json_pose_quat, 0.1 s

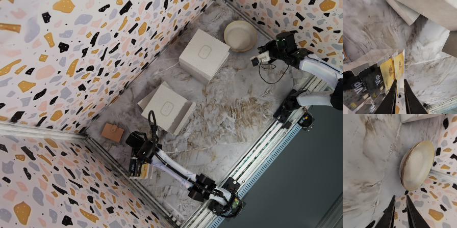R 311 -428 92, 58 -20 -79, 75 -24 61, 22. L 440 348 95, 2 1 -100, -87 -49 -3, 14. Camera 367 282 1164, 10 -13 -99, -79 -62 0
{"right": {"position": [0.311, -0.428, 0.092], "rotation": [0.266, 0.764, 0.558, 0.185], "gripper": 0.022}, "left": {"position": [0.440, 0.348, 0.095], "rotation": [0.012, -0.864, 0.503, -0.005], "gripper": 0.014}}

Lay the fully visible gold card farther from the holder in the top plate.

{"right": {"position": [0.328, -0.428, 0.085], "rotation": [0.262, 0.751, 0.572, 0.198]}, "left": {"position": [0.433, 0.351, 0.091], "rotation": [0.003, -0.865, 0.502, 0.008]}}
